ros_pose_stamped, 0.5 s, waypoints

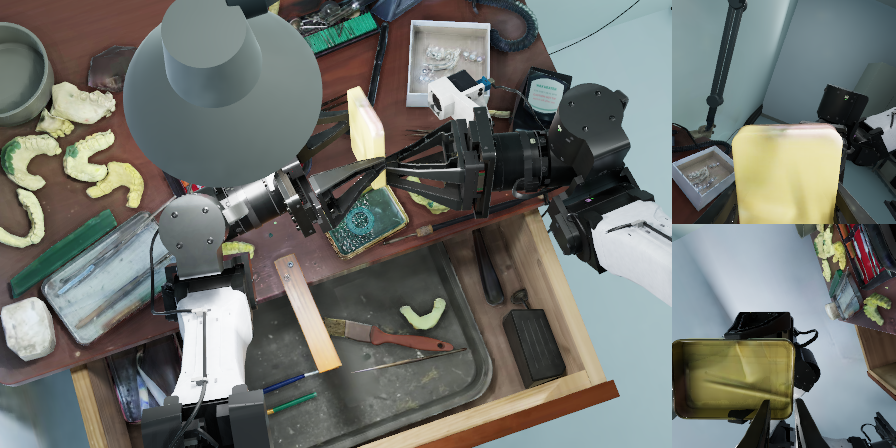R 438 -39 182, 25 97 -3, -36 7 -93, 20. L 467 -11 210, 12 -99 9, -93 -8 36, 64. Camera 189 109 1065, 24 -8 -97, -32 -95 0
right_pose: {position: {x: 0.4378, y: -0.0394, z: 0.1824}, orientation: {x: -0.681, y: 0.223, z: 0.041, w: 0.696}}
right_gripper: {position: 0.0198}
left_pose: {position: {x: 0.4675, y: -0.0108, z: 0.2103}, orientation: {x: 0.579, y: -0.345, z: 0.455, w: 0.582}}
left_gripper: {position: 0.0638}

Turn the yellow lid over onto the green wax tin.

right_pose: {position: {x: 0.4550, y: -0.1782, z: 0.2235}, orientation: {x: -0.662, y: 0.302, z: -0.133, w: 0.673}}
right_gripper: {position: 0.0203}
left_pose: {position: {x: 0.5185, y: -0.0280, z: 0.1953}, orientation: {x: 0.728, y: -0.252, z: 0.443, w: 0.459}}
left_gripper: {position: 0.0586}
